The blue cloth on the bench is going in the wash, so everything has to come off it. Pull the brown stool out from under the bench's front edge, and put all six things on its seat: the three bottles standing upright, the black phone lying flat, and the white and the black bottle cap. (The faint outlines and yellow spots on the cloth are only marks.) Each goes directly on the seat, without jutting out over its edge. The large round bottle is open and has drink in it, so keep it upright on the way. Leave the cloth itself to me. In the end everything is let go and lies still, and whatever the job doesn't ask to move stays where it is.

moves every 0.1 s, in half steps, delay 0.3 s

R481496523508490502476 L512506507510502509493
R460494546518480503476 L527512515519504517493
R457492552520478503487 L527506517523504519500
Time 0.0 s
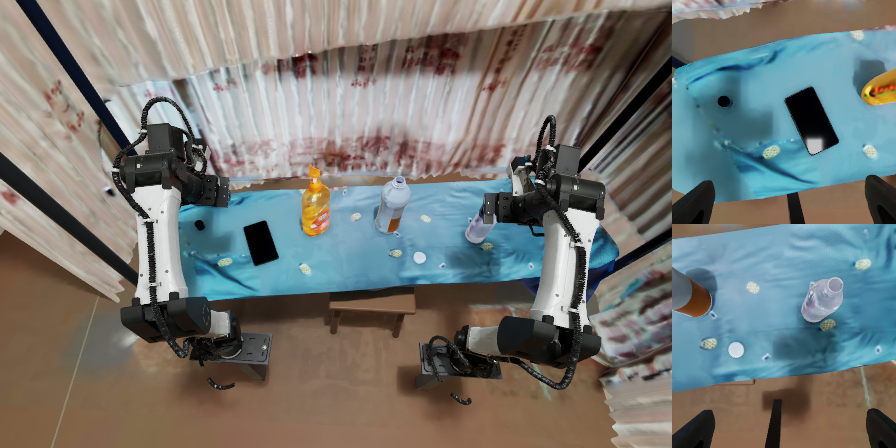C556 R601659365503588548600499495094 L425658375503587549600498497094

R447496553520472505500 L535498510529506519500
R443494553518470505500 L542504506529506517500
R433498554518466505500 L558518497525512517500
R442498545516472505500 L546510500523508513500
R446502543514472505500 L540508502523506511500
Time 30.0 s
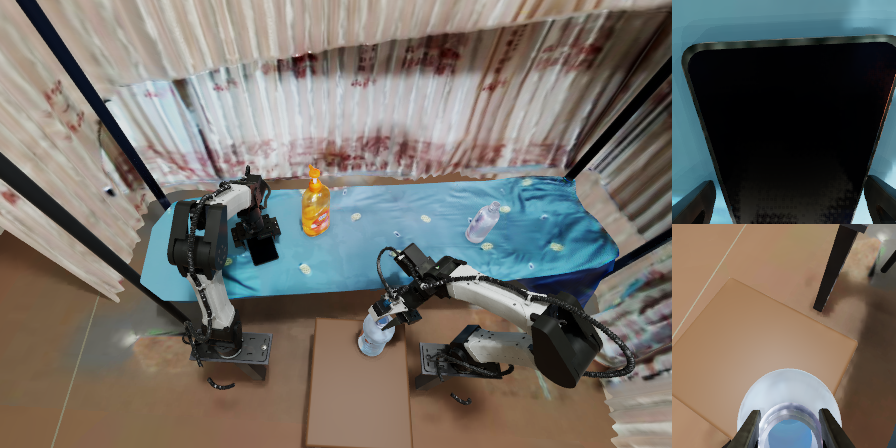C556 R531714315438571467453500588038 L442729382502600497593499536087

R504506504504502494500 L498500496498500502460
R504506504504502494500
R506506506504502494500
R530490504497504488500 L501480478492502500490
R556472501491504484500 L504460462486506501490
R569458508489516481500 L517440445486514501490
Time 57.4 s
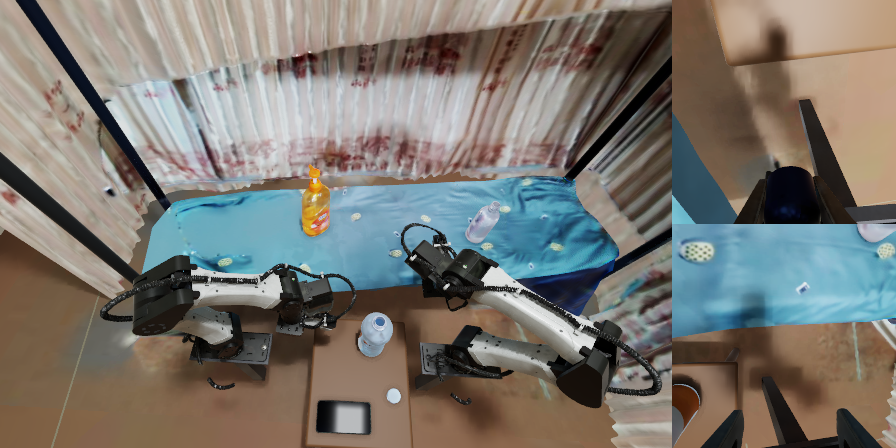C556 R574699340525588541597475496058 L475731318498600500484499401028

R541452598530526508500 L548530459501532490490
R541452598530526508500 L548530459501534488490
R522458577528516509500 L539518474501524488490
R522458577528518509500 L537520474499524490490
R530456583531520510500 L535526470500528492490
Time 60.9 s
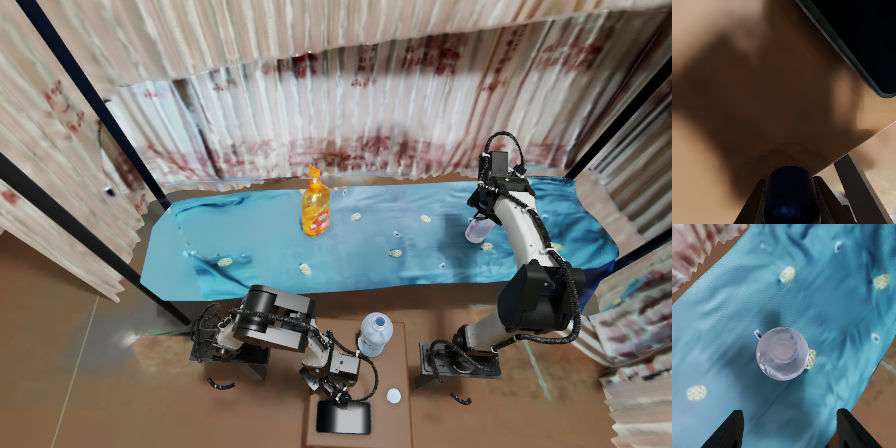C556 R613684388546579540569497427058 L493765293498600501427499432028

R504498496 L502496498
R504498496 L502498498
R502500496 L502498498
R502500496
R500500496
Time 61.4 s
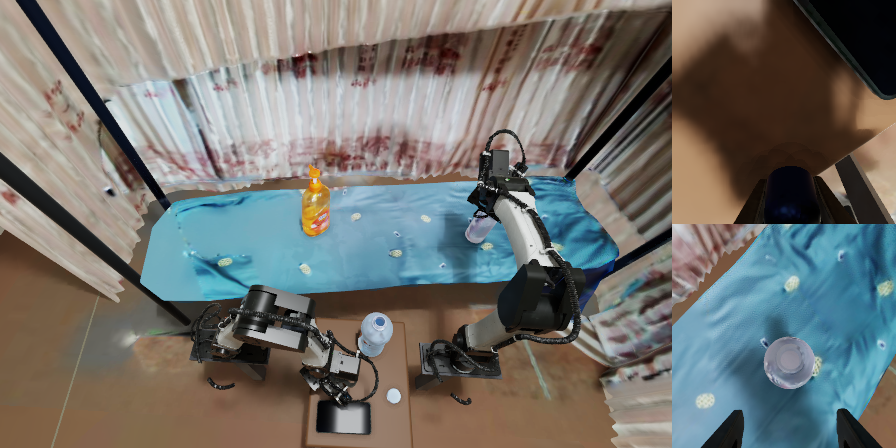C556 R613683390547577543568499427058 L493765293498600501427499432028

R500500496
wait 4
R507504512502498500500
R515508525504498500500
R522516533
R522526537
R518540539500494502500 L504506500
R516546539498494502500 L510514499500500496490
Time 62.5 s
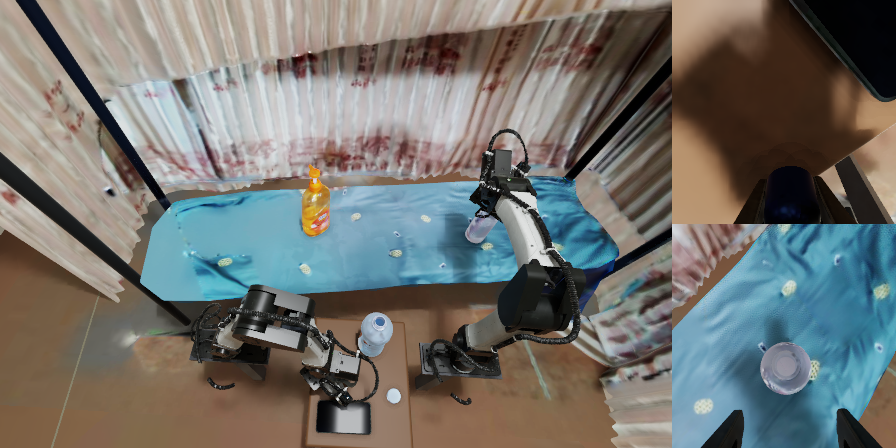C556 R616682391548576543567500426058 L493765293499600500427499432028

R512550535498492504500 L508518500
R508554532496492504500 L502522500500500500490
R503552526496492506500 L490524503
R499550522494492506500 L484526503502500508490
R497548516494492506500 L482524505502500508490
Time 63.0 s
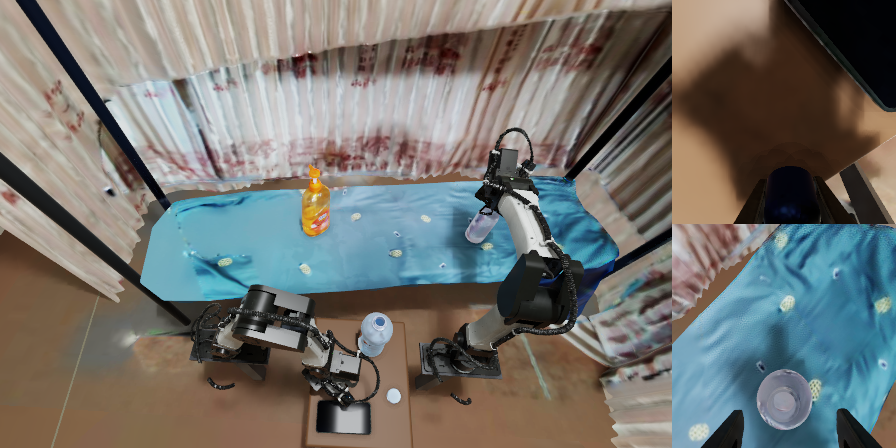C556 R621685395550574544566500425058 L496765292503600499427501432028

R497548512492494506500 L480522505503500510490
R497550510490494507500 L480520505503500510490
R498552508490494507500 L480520505503500510490
R496548508490494507500 L480520505503500510490
R494542508492494506500 L482518503502500508490
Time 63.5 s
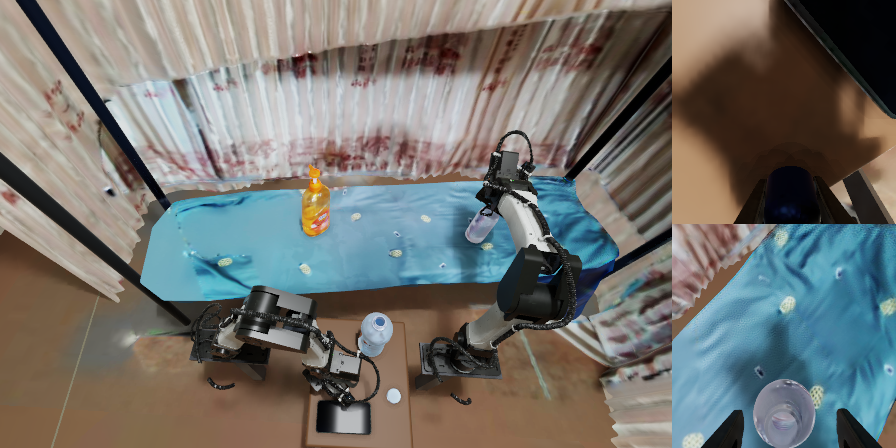C556 R623688397550575544566500425058 L496766292503600499427502432028

R490538509492494506500 L482518503502500508490
R488534509494494504500 L482518503502500508490
R490534509494494504500 L486516503502500508490
R490534509494494504500 L492508502
R490530507494494504500
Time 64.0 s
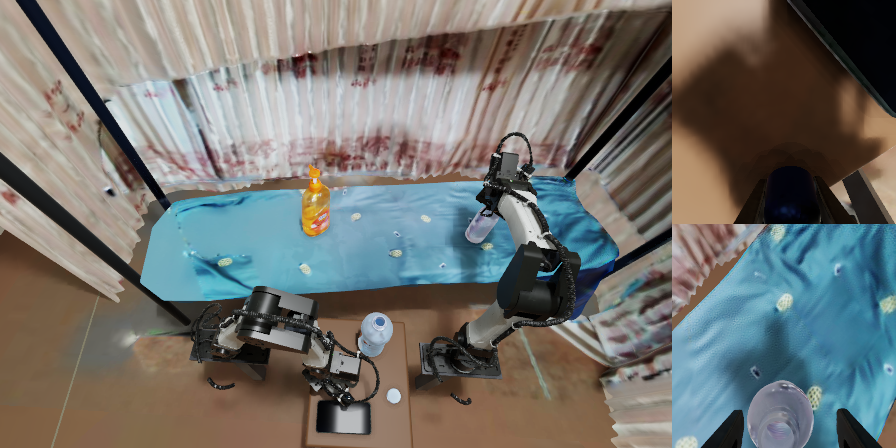C556 R624690397550575543565499424058 L495767293501600500426501432028

R490520505496494504500
R494506502
R496500502
hold
hold
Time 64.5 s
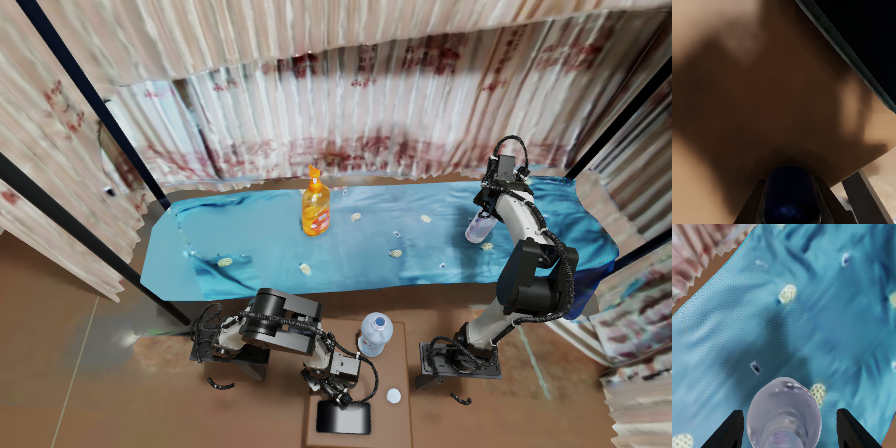C556 R623694398548578542567499426058 L494769293499600500426499432028

hold
R500498498500502500460 L498500502500500500529
R500498498500500500460 L498500502500500500529
R500498498500502500462 L498500502500500500524
R502498498500502500473
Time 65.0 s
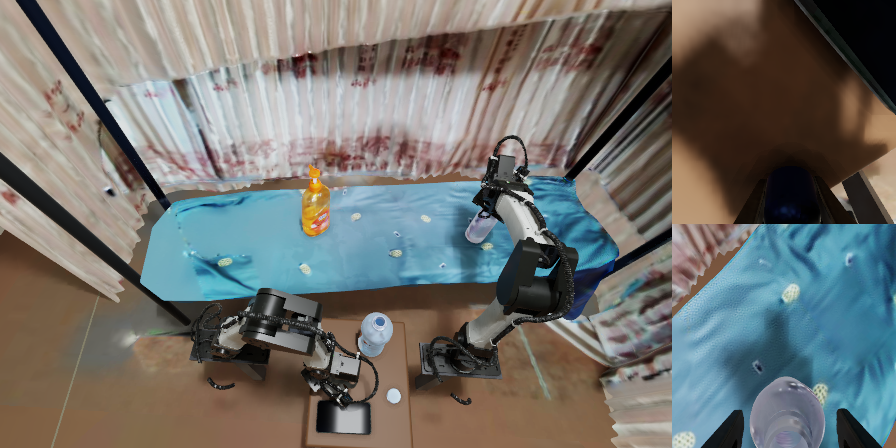C556 R623695398547578542568499427048 L494769293499600500426499432029

R500498498500502500474
R502500498500502500474
R495486486494500500490 L486472507502496504500
R489474473486500503490 L475446511502494508500
R488472471486500503490 L473440511502494508500
R464448466490494501490 L479414521502486492500
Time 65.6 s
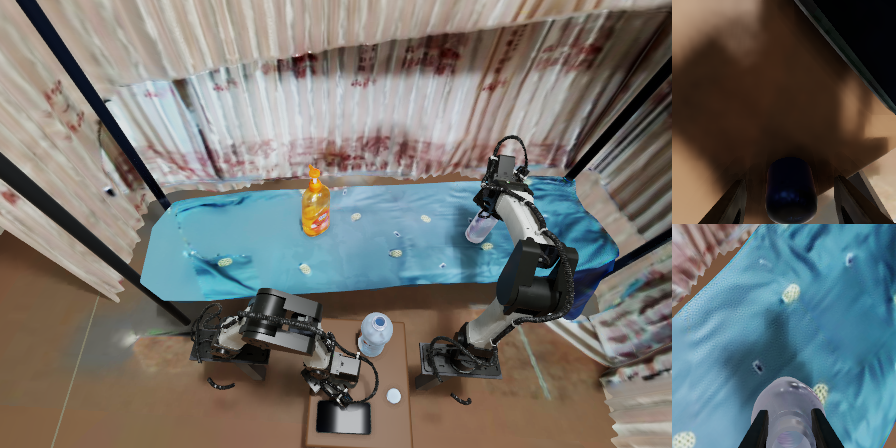C556 R623695398547578542568499427027 L493769293499600500426499432055

R438424469500486498490 L480400533501478480500
R416418466506482498490 L472410543501472476500
R412414466514482497490 L478428549501468476500
R418418466518484497490 L474452549501468480500
R453442472514492497490 L474476537501478490500
